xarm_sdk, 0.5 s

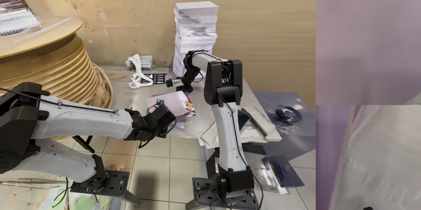R 467 -74 44, -4 38 -93, 92 37 11, 0. L 237 20 54, 63 -12 -76, -20 -98 -2, 0. Camera -84 -20 552, 67 8 -74, 8 -100 -4
right.set_servo_cartesian([466.6, -73.5, 43.8, 173.2, -21.2, 114.5])
right.set_gripper_position(0)
left.set_servo_cartesian([236.9, 19.7, 54.5, -178.7, -40.1, -12.5])
left.set_gripper_position(0)

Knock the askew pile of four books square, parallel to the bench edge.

right.set_servo_cartesian([451.4, -92.5, 55.1, 172.5, -17.2, 112.0])
left.set_servo_cartesian([254.5, 25.3, 61.1, -180.7, -41.5, -19.4])
